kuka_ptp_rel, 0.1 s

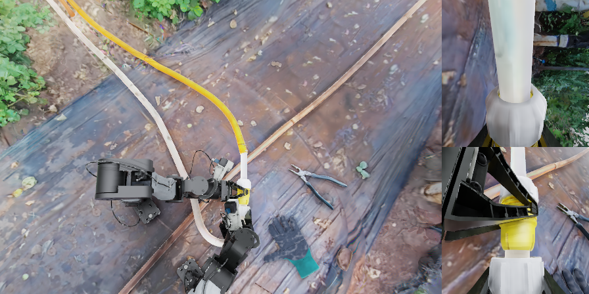R joints 15 53 17 -3 -12 -39, 262 -88 89, 68 40 -62, 70 -60 39, 47. L joints -36 96 16 66 4 -86, 305 -35 93, 75 -61 -25, 15 -20 97, 42. Camera 179 -75 1002, 18 22 -96, 79 -62 0

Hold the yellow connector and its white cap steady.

R: PTP_REL {A1 0.01, A2 0.41, A3 -0.65, A4 1.35, A5 0.03, A6 0.01}
R: GRIP(37.2)
L: GRIP(27.9)
